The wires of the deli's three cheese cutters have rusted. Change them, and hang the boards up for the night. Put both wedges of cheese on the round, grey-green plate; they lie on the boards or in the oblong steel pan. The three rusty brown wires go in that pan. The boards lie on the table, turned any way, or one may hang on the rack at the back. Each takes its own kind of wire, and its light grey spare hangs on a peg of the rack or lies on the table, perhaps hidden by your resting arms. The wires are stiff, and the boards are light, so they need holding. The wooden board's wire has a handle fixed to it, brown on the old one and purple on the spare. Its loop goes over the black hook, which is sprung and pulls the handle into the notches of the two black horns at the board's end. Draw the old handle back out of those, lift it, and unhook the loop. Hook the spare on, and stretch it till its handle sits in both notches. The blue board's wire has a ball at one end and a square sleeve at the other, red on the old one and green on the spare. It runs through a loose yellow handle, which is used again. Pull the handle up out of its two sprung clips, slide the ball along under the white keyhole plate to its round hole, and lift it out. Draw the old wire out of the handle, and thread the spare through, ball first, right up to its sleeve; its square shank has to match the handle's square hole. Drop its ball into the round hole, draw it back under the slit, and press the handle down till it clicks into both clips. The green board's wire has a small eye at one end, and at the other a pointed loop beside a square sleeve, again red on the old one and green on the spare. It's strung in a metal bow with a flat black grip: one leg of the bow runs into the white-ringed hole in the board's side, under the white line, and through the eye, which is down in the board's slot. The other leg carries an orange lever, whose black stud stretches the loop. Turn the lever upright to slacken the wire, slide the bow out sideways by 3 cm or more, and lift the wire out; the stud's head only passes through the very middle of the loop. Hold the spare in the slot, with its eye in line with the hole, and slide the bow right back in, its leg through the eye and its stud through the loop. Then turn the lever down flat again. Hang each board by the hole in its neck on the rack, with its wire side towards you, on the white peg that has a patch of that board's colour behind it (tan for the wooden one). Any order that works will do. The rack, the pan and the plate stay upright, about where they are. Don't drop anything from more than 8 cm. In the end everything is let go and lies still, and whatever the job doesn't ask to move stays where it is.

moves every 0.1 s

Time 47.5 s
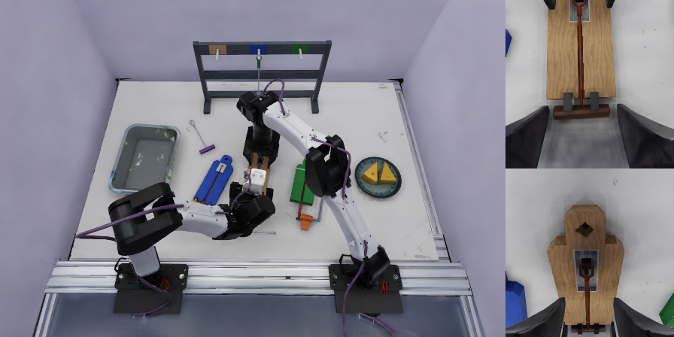C563 R504735373499600500598501481053 L497739348517555582598501478073

hold
hold
R500500501500500501532 L501500500501500500460
R499500501500500501532 L500500500501500500460
R500500501500500501524 L500500500501499500460
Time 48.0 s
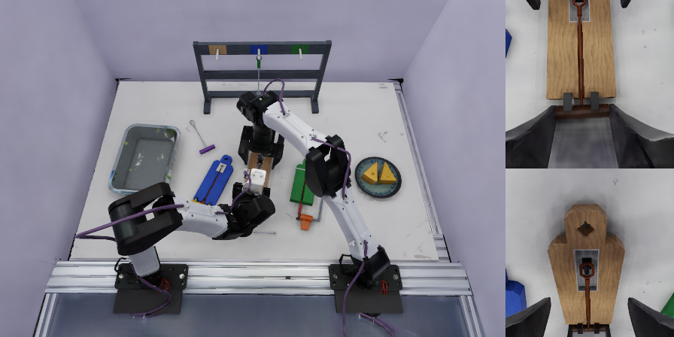C563 R503735372498600500598502481084 L497739348517555582598501478055

L500500500500500500460
L501500500500500500460
L501500500500500500460
hold
R499505501
R499509501
R499513500
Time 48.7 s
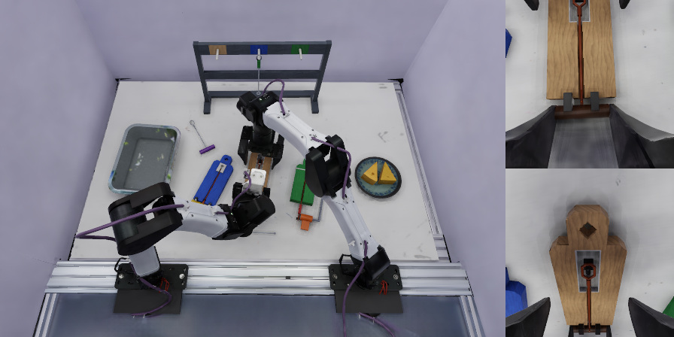C563 R503736373498600500598502481085 L497739348517555582598501478055

R499514499
R499513499
R499513499
R500514498
R499514498
